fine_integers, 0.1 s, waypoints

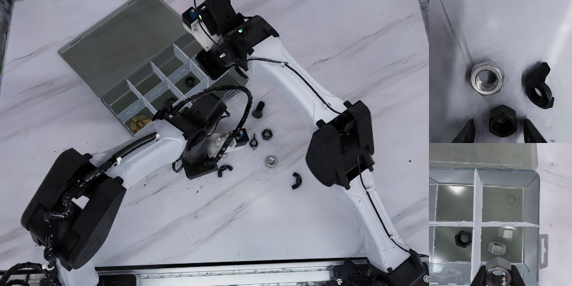R 499 29 83, 36 27 -89, 66 -75 4, 23. L 278 59 14, 5 -17 -98, -96 -26 -1, 50. Camera 12 40 901, 33 -1 -94, -4 -100 0
49871,2947,8261,-27486,-10446,-6757,2284,27790,5873,1399,24113,-18419,2185,4954

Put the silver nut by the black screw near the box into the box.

51031,3178,8602,-27408,-9860,-7535,816,27744,5120,1526,23929,-18214,2678,4988
